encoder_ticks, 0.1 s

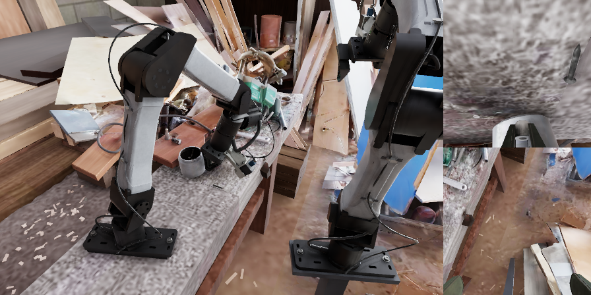R joints -12 76 99 -85 -6 -11, 270 -269 316, 48 0 -88, 1 -100 1, 92. L joints -39 107 68 -60 -19 70, 260 87 37, 9 34 -94, -94 35 4, 12. Camera -402 -12 545, 83 8 -55, 10 -99 0
1911,2913,3170,1085,1985,1918,92,1601,3269,2825,1368,1832,2845,12

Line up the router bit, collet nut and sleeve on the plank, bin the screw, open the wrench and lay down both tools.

1911,2913,3170,1085,1985,1918,92,1608,3223,2935,1242,1822,2848,5
